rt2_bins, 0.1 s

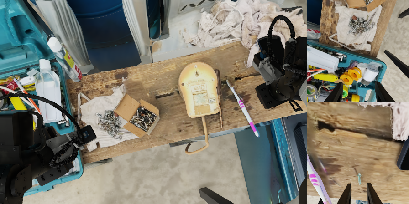R 341 -384 28, 3 -1 -100, 18 -98 1, 24. L 309 172 175, 22 -16 -96, -95 -26 -17, 50. Camera 245 -28 818, 19 -4 -98, -22 -98 0

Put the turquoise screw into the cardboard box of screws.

0 128 128 126 128 129 128 191 128 128 128 128 128 128 119
